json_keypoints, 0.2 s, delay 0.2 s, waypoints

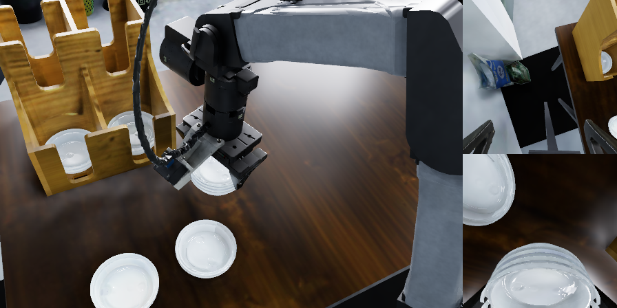R 300 -102 75, 1 -1 -100, 82 57 0, 89. L 278 361 313, 49 3 -87, 1 -100 -3, 93. Camera -83 7 554, 63 -21 -75, -21 -97 10
{"right": {"points": [299.1, -100.6, 195.4, 255.2, -132.9, 75.3, 344.8, -70.2, 75.5]}, "left": {"points": [219.7, 357.9, 418.2, 278.4, 304.7, 311.8, 277.7, 417.8, 315.0]}}

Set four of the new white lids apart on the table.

{"right": {"points": [347.0, -121.0, 185.4, 301.5, -148.5, 65.6, 392.3, -94.8, 65.2]}}
